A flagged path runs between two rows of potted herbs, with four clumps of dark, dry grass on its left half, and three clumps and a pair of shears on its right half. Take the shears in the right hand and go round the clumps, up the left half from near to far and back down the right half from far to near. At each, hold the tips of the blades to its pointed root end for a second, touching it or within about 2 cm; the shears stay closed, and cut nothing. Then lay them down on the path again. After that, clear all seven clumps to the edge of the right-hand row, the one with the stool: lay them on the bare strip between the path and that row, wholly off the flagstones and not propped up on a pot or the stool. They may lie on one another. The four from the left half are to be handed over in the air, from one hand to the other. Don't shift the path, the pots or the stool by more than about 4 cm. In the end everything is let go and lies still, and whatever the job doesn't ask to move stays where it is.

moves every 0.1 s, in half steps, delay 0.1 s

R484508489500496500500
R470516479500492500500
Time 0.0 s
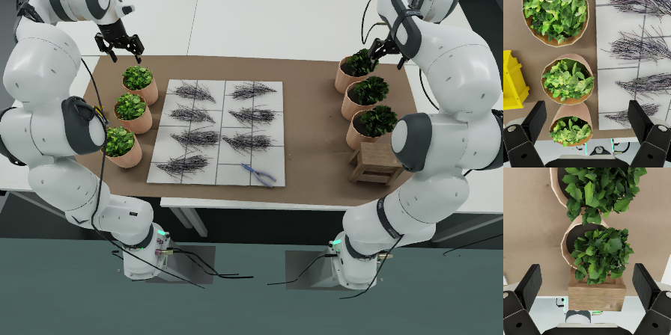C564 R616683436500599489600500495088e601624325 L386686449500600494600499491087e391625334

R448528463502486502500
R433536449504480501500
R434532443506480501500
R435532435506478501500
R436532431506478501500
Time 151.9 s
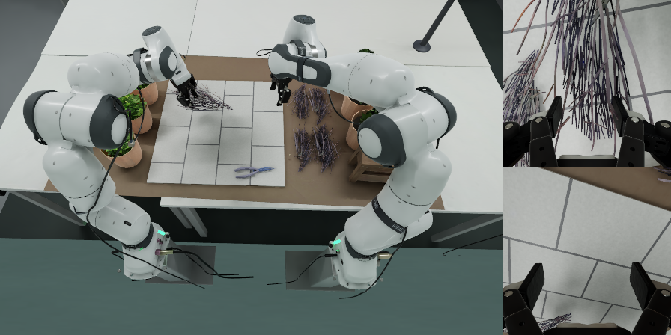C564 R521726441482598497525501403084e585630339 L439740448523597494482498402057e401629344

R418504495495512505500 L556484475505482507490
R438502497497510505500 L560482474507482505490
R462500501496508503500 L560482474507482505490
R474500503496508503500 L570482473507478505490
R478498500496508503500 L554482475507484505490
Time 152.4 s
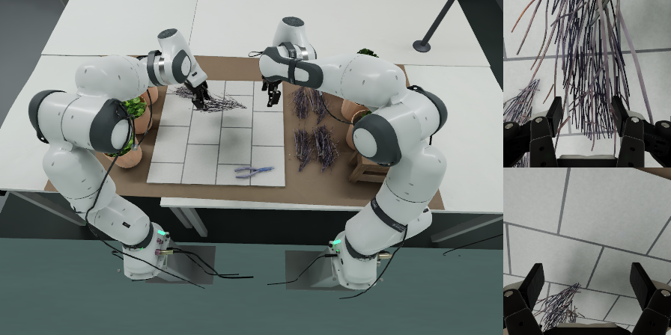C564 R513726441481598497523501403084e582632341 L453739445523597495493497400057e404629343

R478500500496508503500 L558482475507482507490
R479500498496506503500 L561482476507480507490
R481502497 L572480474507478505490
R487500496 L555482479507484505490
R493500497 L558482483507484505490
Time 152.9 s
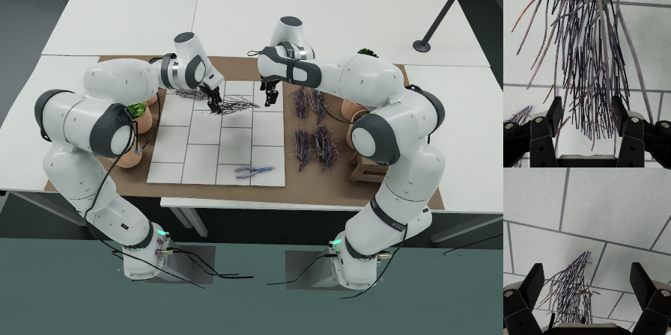C564 R511726441480598497520501402084e582632342 L468739440523597497504496400057e406629341

R497498496 L557482487507482505490
R499498496 L559480489509482504490
R501496496 L557482491509484504490
R501498496 L542484498509488504490
R504498497 L533486502507488505490
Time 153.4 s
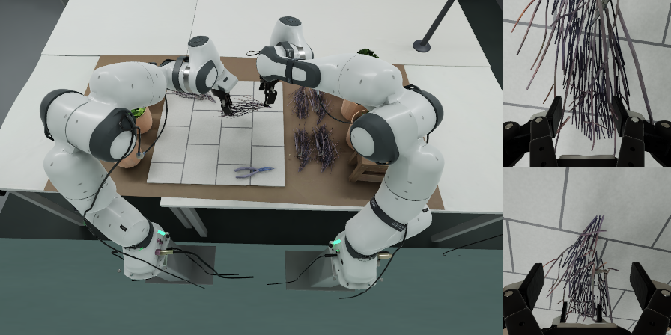C564 R510726441479598496519500402084e582633343 L478737436522597499512497401057e408629340

R504498497 L527488505507490505490
R504498497 L526490507507490505490
R504498497 L526492507507492505490
R504498497 L524494510507492505490
R504498499 L524494510509494504490
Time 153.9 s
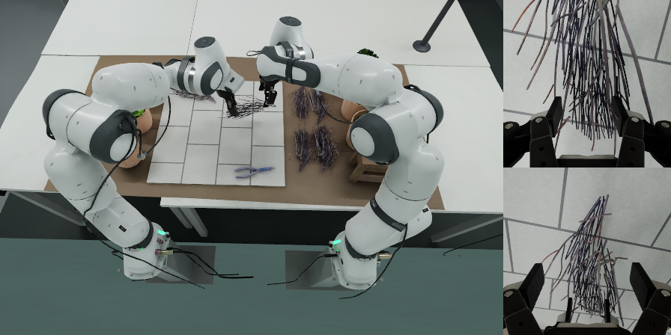C564 R510726441479598496519500402084e582633343 L483736435522598500516496401057e409629340

R504498499 L524494510509494504490
R504498499 L522494510509494504490
R504498499 L516494511507494505490
R504498499 L510494512507496505490
R504498499 L507494515507496505490
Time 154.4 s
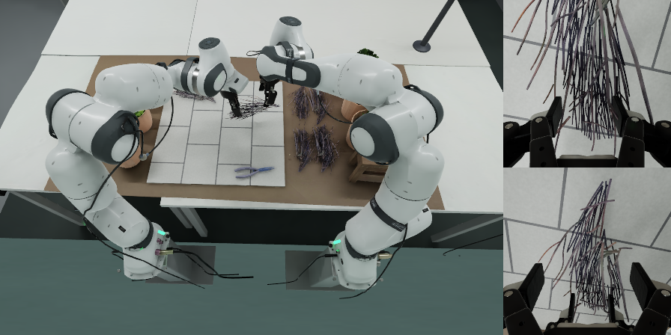C564 R510726441480598496519500402084e582633343 L485736434522598500518496402057e410630340

L505494513507496505490
L504492511507496505490
L504492511507498505490
L506494509507498503490
L503496507
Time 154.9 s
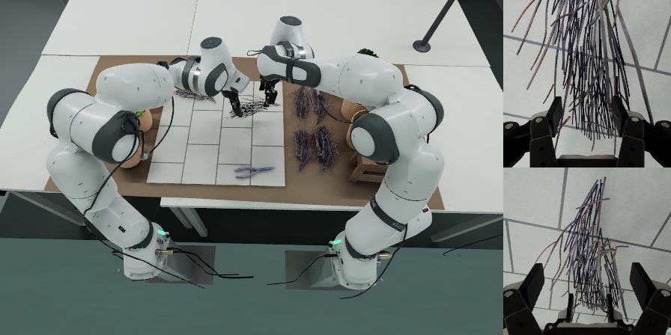C564 R510726441480598496519500402084e582632342 L486735435520598503519499402057e411630340

L499500504
L496502503
L494502503
hold
hold
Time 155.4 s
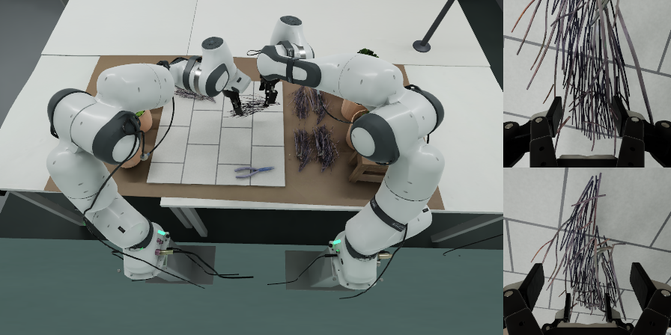C564 R511726441479598496520500402084e582632342 L486735436520598504520500402057e411630340

hold
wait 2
R495524497
R491546496
R485566497
R478578502
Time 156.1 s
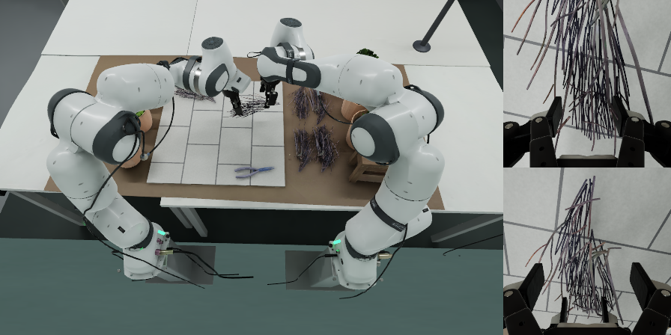C564 R511729439480598495520498402084e582633343 L486735436520598504520500402057e411630340

R477562508
R478542510
R480522512
R482510514
R482506514504500501460
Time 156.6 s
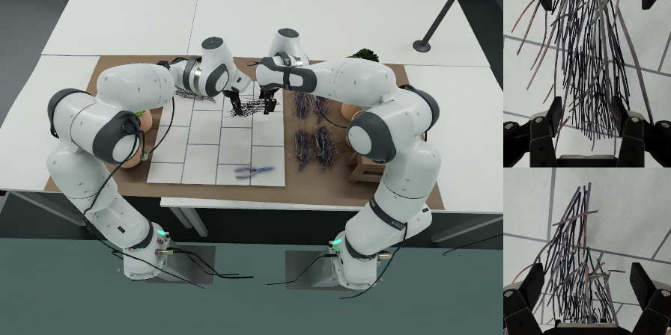C564 R511736439480598494519498402084e581634344 L486735436520598504520500402057e411630340

R482506514504500501460
R484508511504500501460
R487508508502500502460
R490508502500500500460 L502496502
R492506501500500500460 L502492502
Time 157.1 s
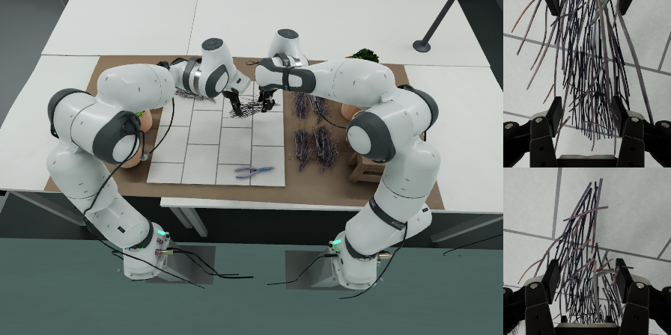C564 R509737440480598496519500402058e580634345 L486736435519598504520500402057e411630340

R492504501500500500460 L504492501
R494504501 L504492501
R494504501 L506492501
R496504501 L506492501
R496504501 L506492501
R496504501 L508492500
R496504501 L508492500
R496504501 L508492500
R496502501 L508492500
R496502501 L508492500
R496502501 L508492500
R496502501 L508492499500500498530
R496502501 L508492499500500498530
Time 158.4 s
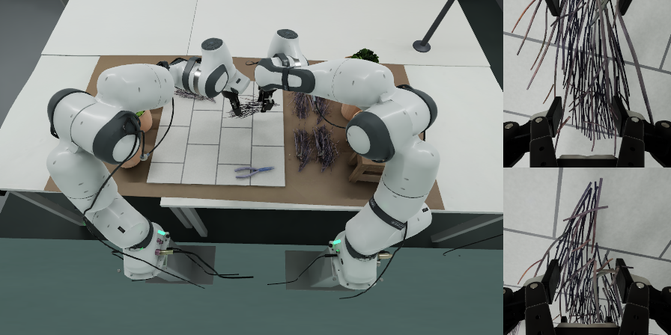C564 R509737440479598496519500402058e580634345 L485736436519598504520500402057e411630340

R496502501 L508492499500500498530
L504496497500500498522
R505496503 L495508493498500500509
R509490506 L488514492
R511490504 L488514492
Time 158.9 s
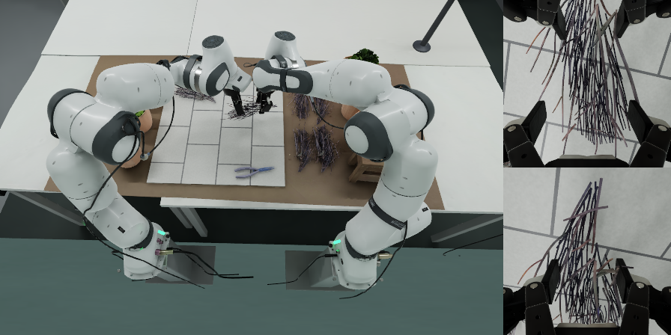C564 R507738440479598496520500402058e579635346 L487734437521598505519501402087e411630340

R511492502 L490514492
R510496498 L491510496
R507496497 L493506497
R505496493 L496500501
R505496493
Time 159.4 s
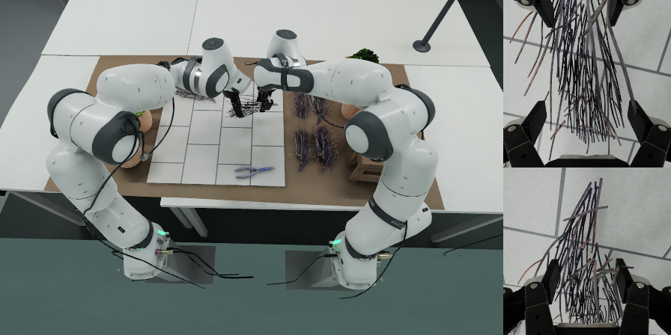C564 R508738441479598496519501402058e580635346 L486736435520598504519500402087e410629340

R532498498 L484472501
R562498503500498498490 L471446497
R574498504 L466434494
R590500493500486498490 L446438504498506500500
R594502482500476500490 L430450519498514500500
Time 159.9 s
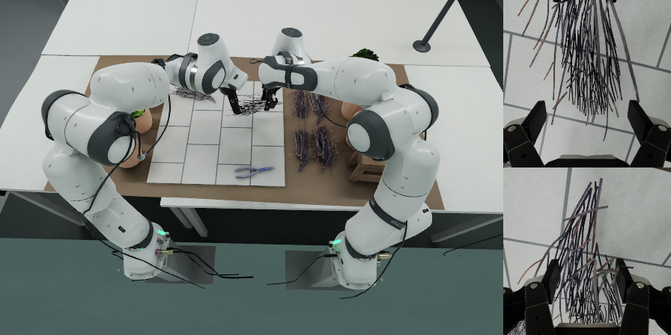C564 R516737444480598496519500402058e582634345 L482729437521598505520501402087e408628338

R597502474500470500490 L418464532498518502500
R585502466498466502490 L419484546498520500500
R570502460498464502490 L426498553498522500500
R557502457498462502490 L432506558498524500500
R538502462498470502490 L454508547496518501500
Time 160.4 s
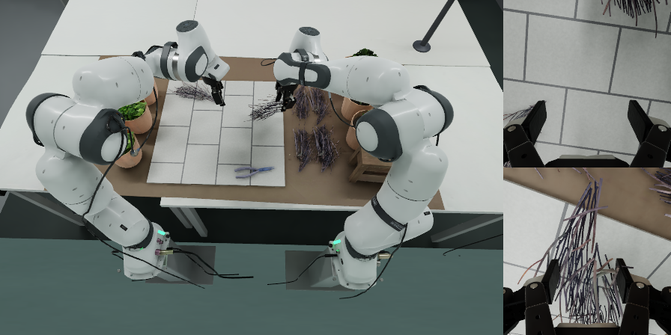C564 R531738441482598492537500407058e586632343 L466725444521598503508501400087e404627338

R533502461499470504490 L457512553496518501500
R533502459501468504490 L456514559496520503500
R537502458501464504490 L446518569496522503500
R531502462501470504490 L457516561496518503500
R529500462498470502490 L455516563496518501500
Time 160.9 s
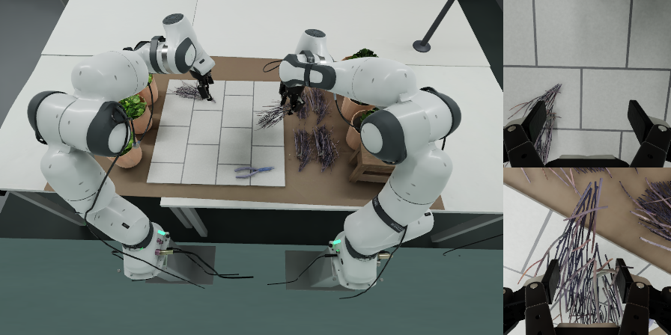C564 R536739437483598489552500415058e588630340 L454727452521598501497501400087e404629342

R529502460498468502490 L453516564496520501500
R533502459498464502490 L444516570498522500500
R528502464500470502490 L454512560498518500500
R532502463500470502490 L453514562496518501500
R533502461500466502490 L451514564496520501500
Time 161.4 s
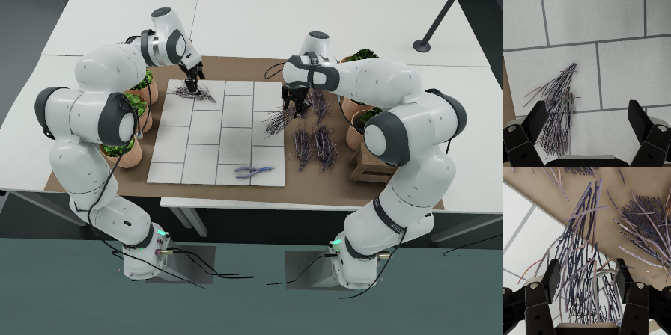C564 R540739432485598486566500425058e589629338 L443730461521598499486501401087e404632350

R537502458500462500490 L444516570496524501500
R534502465502470500490 L455516561496518501500
R534502465502468500490 L453518564496518501500
R538502464502466500490 L449518567498520500500
R544502461502462498490 L442518572498524500500
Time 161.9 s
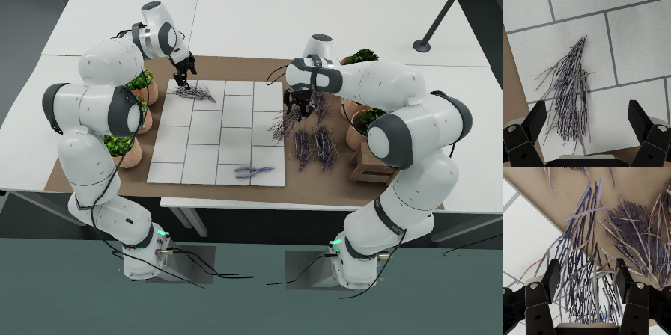C564 R543740427486598483578501437058e590628335 L432732470520598496475501403087e403637357

R538502466502468498490 L453516562496518501500
R544504463502464498490 L453524562496518501500
R549506456504456497490 L451532564496520501500
R547506461503460495490 L462530556498518500500
R553514455503456495490 L467550551498516500500
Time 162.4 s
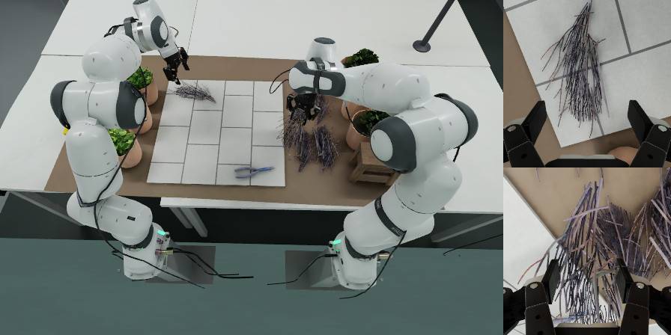C564 R548741422489598481589501454058e591626332 L421735479519598494464501407087e402643366

R554520451502452498490 L474564544496514501500
R545518459502460498490 L488554533496510501500
R542528466502466498490 L497558527498508500500
R536534475504472497490 L504556522498506498500
R533538480504474497490 L506554519
